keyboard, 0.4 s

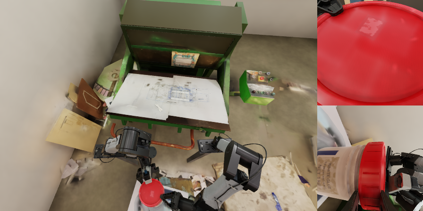R 14 792 -93, -90 39 22, -29 -88 38, 29. L -52 863 -35, 30 32 -90, -95 1 -31, 82. Camera 1021, -1 89 46, 100 1 0

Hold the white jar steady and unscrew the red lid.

R> d1 f3 w14 k1 q15 j2 x5 L> r1 x1
